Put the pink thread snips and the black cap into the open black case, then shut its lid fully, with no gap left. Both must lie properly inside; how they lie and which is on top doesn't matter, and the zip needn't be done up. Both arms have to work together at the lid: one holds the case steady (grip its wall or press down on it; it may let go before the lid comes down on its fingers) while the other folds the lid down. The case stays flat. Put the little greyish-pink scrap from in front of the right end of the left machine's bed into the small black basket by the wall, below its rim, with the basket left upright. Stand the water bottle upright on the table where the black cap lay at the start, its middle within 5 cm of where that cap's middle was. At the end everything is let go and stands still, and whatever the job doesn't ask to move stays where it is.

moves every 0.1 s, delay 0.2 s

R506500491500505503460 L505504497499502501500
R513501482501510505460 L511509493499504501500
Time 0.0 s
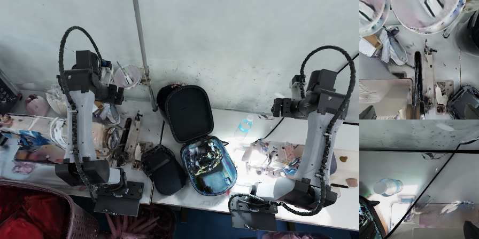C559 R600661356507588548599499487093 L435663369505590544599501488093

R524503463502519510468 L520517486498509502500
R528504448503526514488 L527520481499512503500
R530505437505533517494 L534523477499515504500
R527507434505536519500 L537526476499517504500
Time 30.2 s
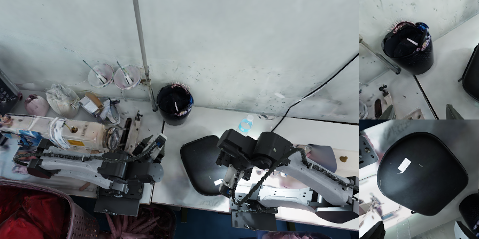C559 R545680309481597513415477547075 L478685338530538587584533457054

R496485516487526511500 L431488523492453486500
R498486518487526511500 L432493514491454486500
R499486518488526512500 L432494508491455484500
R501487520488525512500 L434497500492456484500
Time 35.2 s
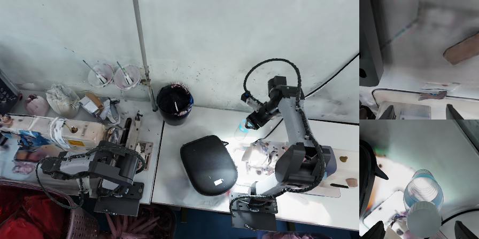C559 R581696363482597516576504565075 L407732322504594533400506495054

R496521515503501500500 L488506504502498505500
R498514511 L491507503501499503500
R498508508 L492507503501499503500
R498502506 L492504503501499503500
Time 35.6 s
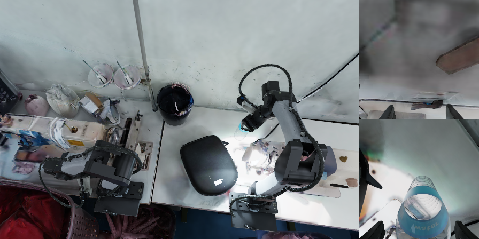C559 R579704365482597518577503564075 L405735323500594535400503494054

R498502504 L494503502501499503500
R498502503 L495502502
R498502502 L495503502
R499502501 L496503501
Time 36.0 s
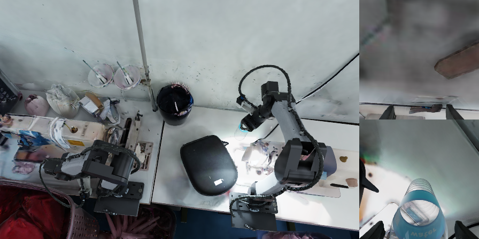C559 R579704366482597519577502564075 L404736323500594535400502494054

L496503501
L497502501
L497502501
L498502500
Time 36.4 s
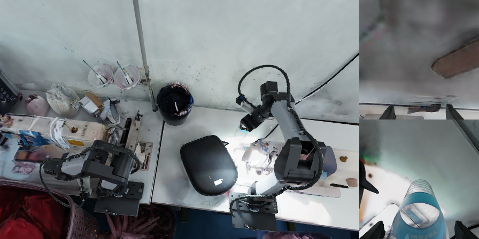C559 R579704367482597518577502564075 L404736324499593536400502494054

L499502500
L499502499
L500502499
L500502499
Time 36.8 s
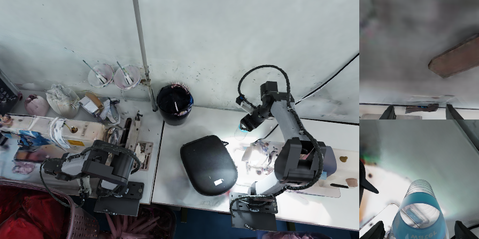C559 R579705367482597518577502564075 L403736324498593536400501493054

L500502499
L500502499
L500502499
L500502499
L500502499
L500500501
L500498502
L500498503
L500499503
L500500503
L500501503
L501502502
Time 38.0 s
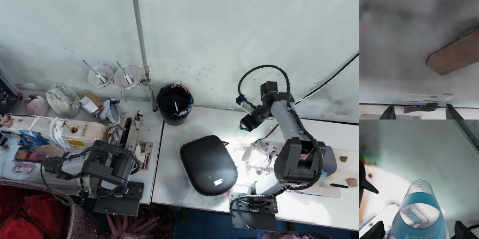C559 R579705367482597518577502564075 L403736324498594535400500493054

L501503503
L501503503
L501503503
L500502503
L500502503
L500502503
L500502503
L500502503
L500502503
L500502503
L500502503
L500502503
L500502503
L500502503
L500498503
L500495503
L500495504
L501495504
L500497504
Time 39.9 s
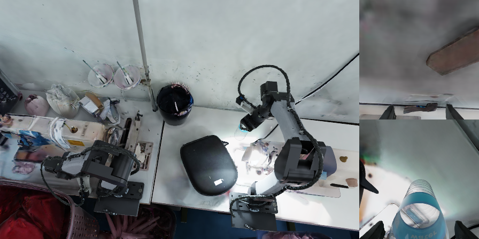C559 R579704367482597518577502564075 L403736324497594535400500493054

L500499504
L500501504
L500503504
L501503504
L501502504
L500502504
L500502504
L500502504
L500502504
L500501504
L500501504
L500502504
L500502504
L500502504
L500502504
L500501504
R500501500500500500495 L500502504502500500495
R500501500500500500495 L500503505502500500495
R500501500500500500494 L500502505502500500494
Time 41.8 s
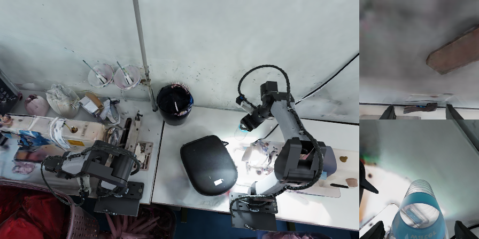C559 R579704367482597518577502564073 L403736324498594534400500493052

R500501500500500500494 L499502504501500501494
R500501500500500500494 L499502504502500501494
R500501500500500500494 L498502504502500501494
R500501500500500500494 L498502504501501501494
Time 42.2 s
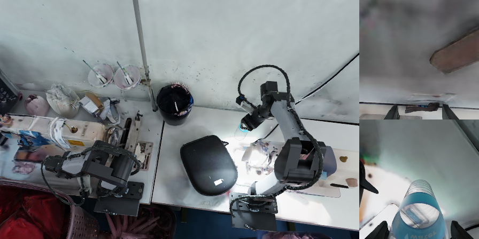C559 R579704367482597519577502564065 L403736325498594534400501492045

R500501499500500500494 L498502503501501502494
R500501499500500500494 L497502503501501502494
R500501499500500500494 L497502503501500502494
R500501499500500500494 L496502503501500502494
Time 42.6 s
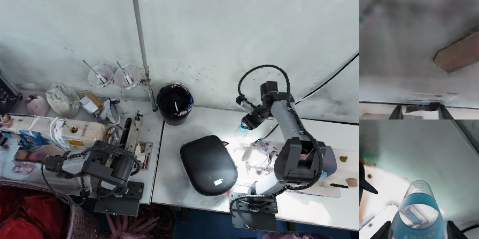C559 R579704367482596519577502564056 L404736325499594535400501493037

R500501498499500500494 L496502502501500502494
R500501498499500500494 L496502502501501502494
R500501498499500500494 L496502502501501502494
R500501498500500500507 L496502502501501502495
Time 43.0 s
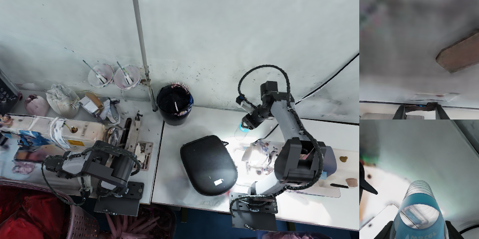C559 R579704367482596519577502564052 L404736325499594535400502492032

R500491499 L497497501501501502507
R499482499 L499492499
R494464496 L499484497
R488449493501501499500 L499478495
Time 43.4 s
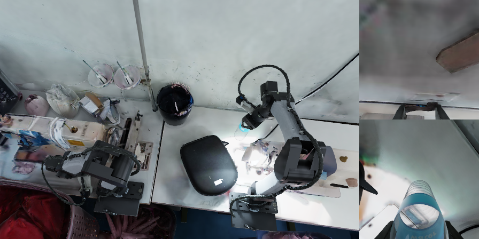C559 R579704367482597519577502564052 L404736325499594535400502492032

R475443481500502499500 L503458492498504501500
R465443468499504500500 L506442490495507501500
R459448456498506500500 L519428488489516502500
R458451451498508501500 L535424484483523501500
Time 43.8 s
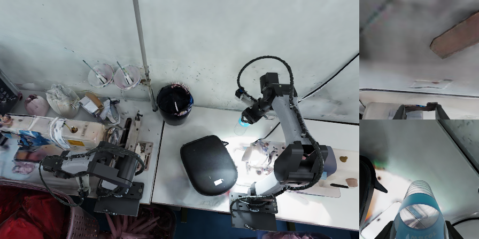C559 R572689366483596521576499565052 L403727324496593535400498494032

R456458452498508500500 L543426482479532503500
R454463455498509500500 L543429479477537505500
R450470461498508500500 L530437484479540510500
R447475467498507500500 L518442490483542514500
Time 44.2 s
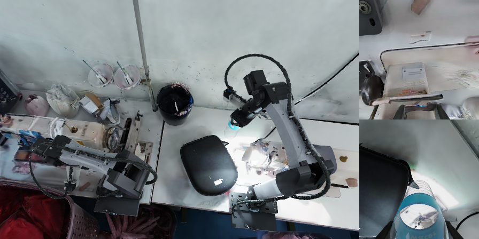C559 R554676352483596520575500566052 L408703324494597525403488523032

R445482472499507500500 L506448501488543517500
R443490476498506499500 L498451509493544520500
R442498476498506499500 L496456519496545521500
R442500476500506499500 L495459526498545521500
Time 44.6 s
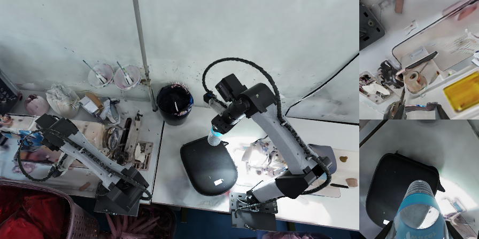C559 R533670341482597518574501568052 L412685327486597521426475563032

R443503474501505500500 L501462531500546521500
R442504474502505501500 L504463533503547521500
R442510477502505502500 L511466534505547521500
R440514479503505503500 L516467534506547521500
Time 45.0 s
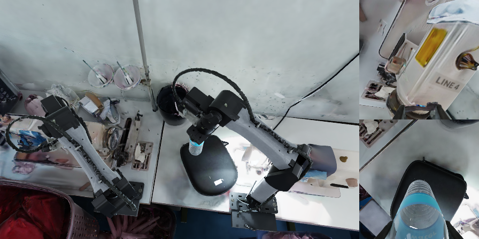C559 R513672331484597516572501570052 L415676336483594530469466589032

R443525482503504503500 L524470535507548520500
R445532484503504503500 L527472534508548520500
R456544490504503504500 L530475533509547520500
R465555495504503504500 L532476533509547519500
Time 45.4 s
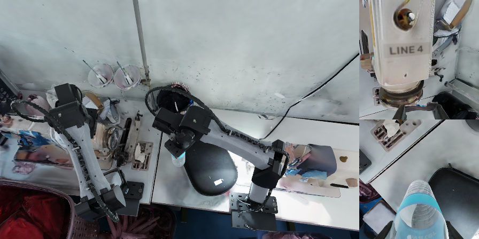C559 R498679323485598515571500570052 L423671345488590541514461591032

R478554500503503504500 L534477534510547520500
R481543505504503506500 L535478536511547520500
R482527507505503508500 L539482539512547520500
R484516507505502508500 L542483542513547520500
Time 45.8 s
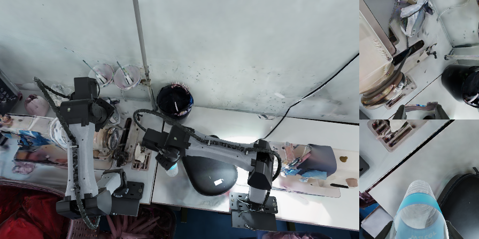C559 R491700319489598515572498569052 L438669354501587549566463565032

R486510506504501507500 L546486546514547520500
R489508504504501506500 L549488549514546520500
R491507503503501504500 L554492552515546519500
R492506503502501503500 L557494554516547518500
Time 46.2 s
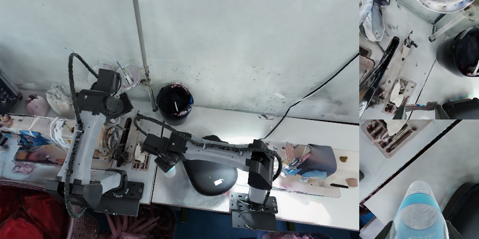C559 R490706320485597517573499569052 L454672365513588547594474523032

R491506503502501502500 L558501557516546515500
R492506503 L558506559515545513500
R493506502 L557513560514544509500
R494506502 L557518559513543506500
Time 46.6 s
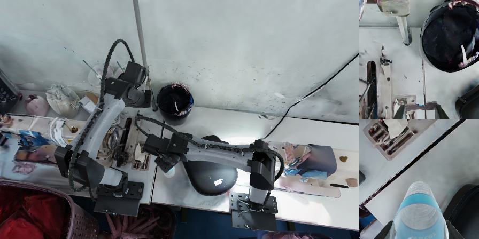C559 R489706320484597518573500569052 L469679376519589542598488482032

R495506502 L550526555513539502500
R497506501 L545531552512537500500
R497505501 L533528540512528498500
R498505501 L523525530512520497500
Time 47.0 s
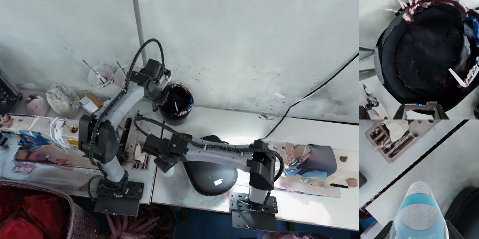C559 R488706321483597519573500568052 L485697392528590532582495443032

R499505501 L515516520511513496500
R499505501 L511511515510508496500
R499505501 L509502514509505496500
R499505500 L507495513508504497500
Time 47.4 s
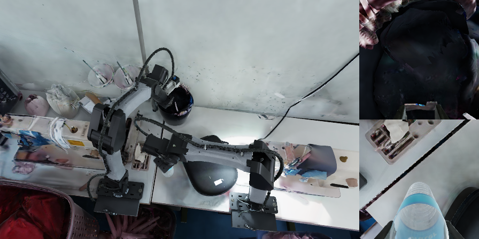C559 R488706321482596519573500568052 L489708396534589530572496431031

R499505500 L505493510506503498500
R499505500 L505491510505503498507
R499505500 L505491509505502498500
R500500500500500500500 L500500500500500500500
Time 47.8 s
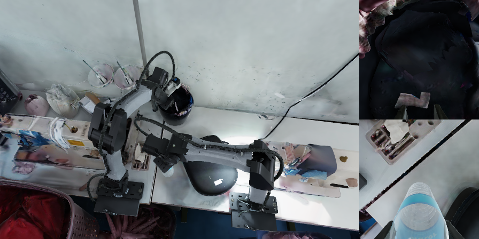C559 R488706321482596520573500568052 L490710398535588532572497430029

L500500500500500500507
hold
hold
L499501499499500500507
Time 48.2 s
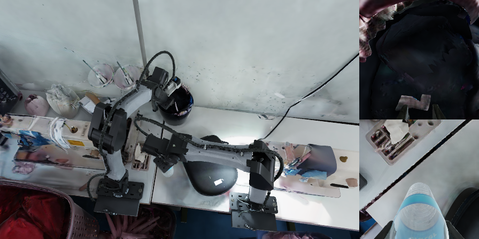C559 R487706321482596520573500568052 L490709398535587533571498430025

hold
hold
L500501499500500500507
hold
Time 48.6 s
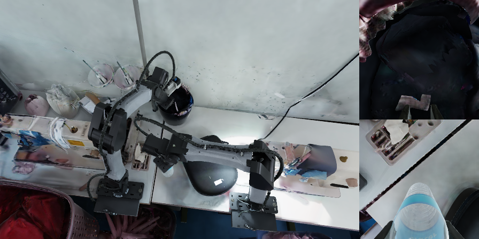C559 R487706321482596520573500568052 L490709398535587533571498430023

hold
L500499500500500500507
hold
hold
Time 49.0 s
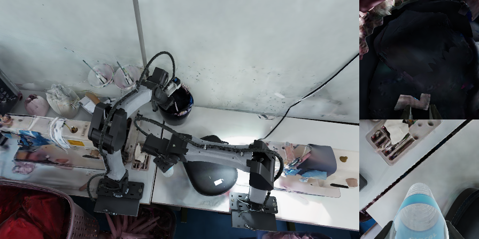C559 R487706321482596520573500568052 L490710398535588532571497430019

L500498501500500500507
hold
hold
L500498501500500500507
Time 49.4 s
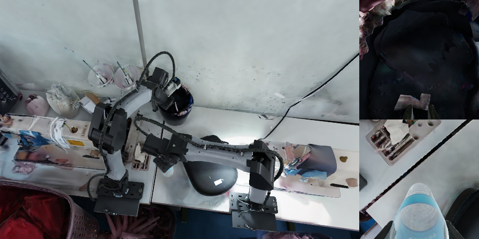C559 R487706321482596520573500568052 L490710398535588532571497430016

hold
L500498501
L501498501501500500507
L501498501
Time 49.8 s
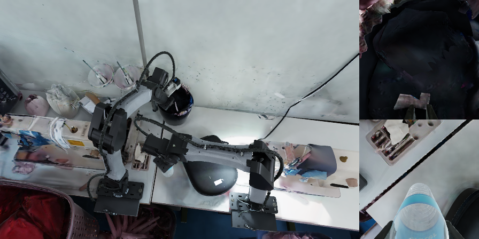C559 R487706321482596520573500568052 L490710397535588532571497430014

L501498501
L500498501501500500507
L500498501
hold
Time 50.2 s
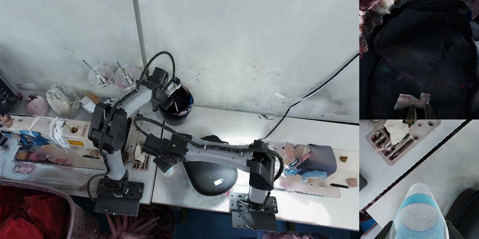C559 R487706321482596520573500568052 L490710398535588532571497430010

L500499501500500500507
hold
hold
L500501500500500500507
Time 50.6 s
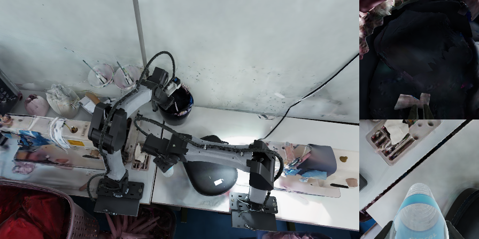C559 R487706321482596520573500568052 L490709398535588533571497430007

hold
hold
L500502499500500500507
hold
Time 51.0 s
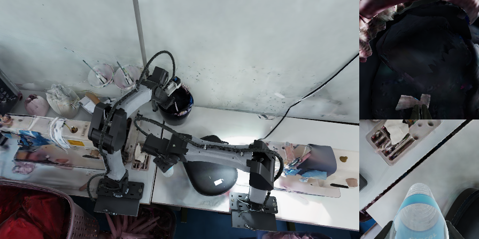C559 R487706321482596520573500568052 L490709398535588533571497430004

hold
L499502499500500500507
L499502499
hold
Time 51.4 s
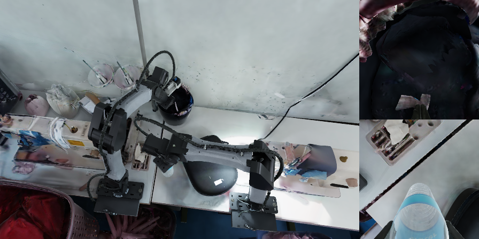C559 R487706321482596520573500568052 L490709398535588533571497430001

L500501499500500500507
hold
hold
hold
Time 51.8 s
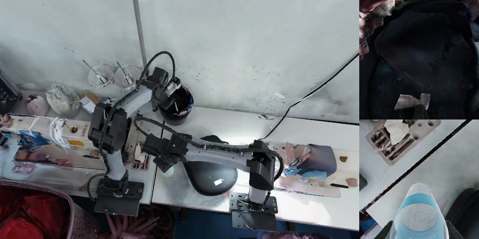C559 R487706321482596520573500568052 L490710398535588532571497430000

R500500500500500500527 L500490501500500500524
R500500500500500500527 L500480500500500500524
R501488498500500501517 L500467501500500500514
R502472497 L500457501
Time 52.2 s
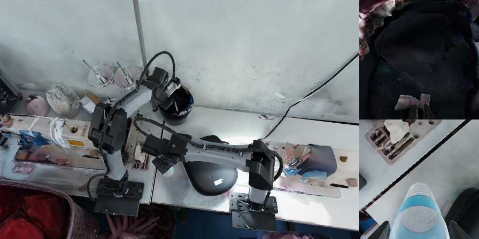C559 R488707321483597519573499568070 L490710398535588532571497430015

R503455495502500504500 L500453498
R504441493502500505500 L498455493
R508427491502500505500 L498459484
R514419490502501505500 L499461478497500501500
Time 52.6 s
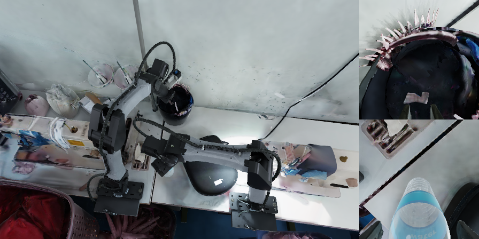C559 R488703319486597518573498569079 L491696400536586535571498430023

R517424491502501504500 L500467472497499501500
R520435491502501503500 L501468469
R519457494 L500474476
R516473497 L497481486
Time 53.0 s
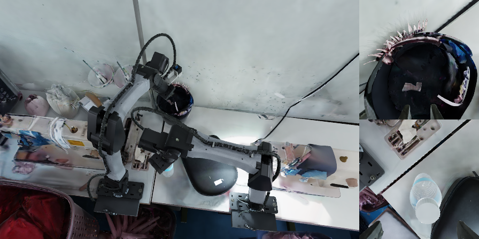C559 R488684316481597518572501569079 L492689395536588532570497429023

R512482500 L495487494
R507483501502501503500 L496490497
R504482502503501504500 L496489497
R502482503503501505500 L496489498
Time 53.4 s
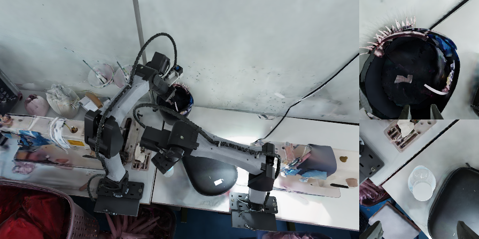C559 R492681315485597517573499569079 L492686392536588531570496429023

R501483503503501505500 L497489498
R502486502503501504500 L498491499
R502491502502501503500 L499494499
R501496501 L500498499
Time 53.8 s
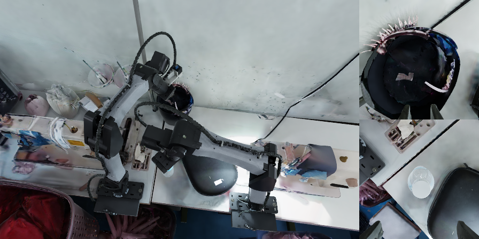C559 R492679315483597518573500568079 L491685392535588532572497430023

hold
R499503500
R499503500
R499503500
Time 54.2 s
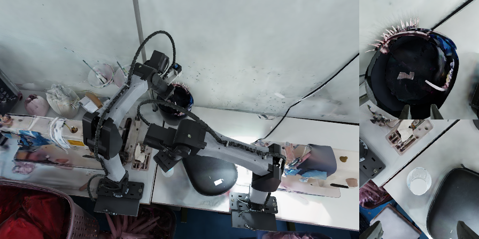C559 R493676315482596520573500568079 L491683391535588533572497431023

R499503500
R499502500
R499502500
R499503500
R499502500
R499502500
R499502500
R499502500
R499502500
R499502500
R499502500
R499502500
R499502500
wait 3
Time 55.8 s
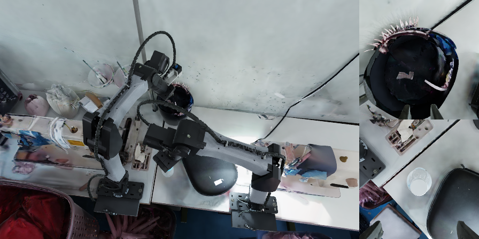C559 R493677315482596520574500568079 L491684391535588533572497431023

done
